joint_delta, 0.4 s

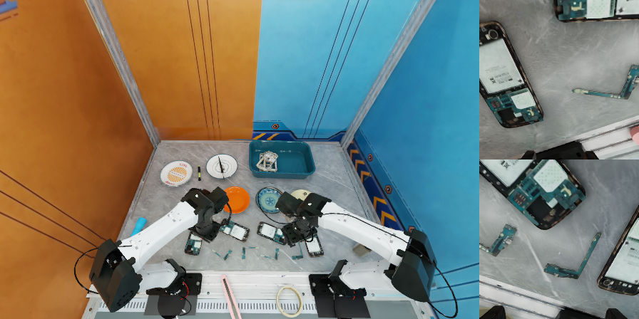R joints 48 77 59 -74 0 26, 135 -151 111, -2 -2 -100, 39 -92 1, 62. L joints -39 73 57 -77 1 -13, 141 187 116, -2 3 -100, -44 -90 -1, 31. Camera -125 64 874, 65 0 -76, 1 -100 0

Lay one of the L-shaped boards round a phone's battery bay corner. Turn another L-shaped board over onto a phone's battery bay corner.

R494449456507500605499 L419508494525505465499
